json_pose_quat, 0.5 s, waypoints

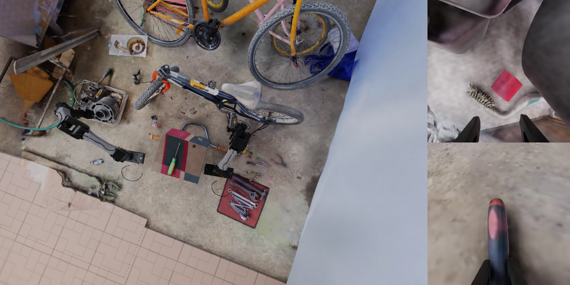R 403 -359 20, 69 40 -60, 39 -91 -16, 20. L 282 705 56, 32 -29 -90, -16 -96 25, 45. Camera 99 -269 1445, 8 1 -100, 17 -99 1
{"right": {"position": [0.403, -0.359, 0.020], "rotation": [0.158, -0.882, -0.145, -0.419], "gripper": 0.020}, "left": {"position": [0.282, 0.705, 0.056], "rotation": [0.138, 0.974, -0.056, 0.173], "gripper": 0.045}}

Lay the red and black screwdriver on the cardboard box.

{"right": {"position": [0.363, -0.394, 0.036], "rotation": [0.163, -0.884, -0.141, -0.416], "gripper": 0.000}, "left": {"position": [0.257, 0.724, 0.160], "rotation": [0.120, 0.966, -0.025, 0.229], "gripper": 0.046}}
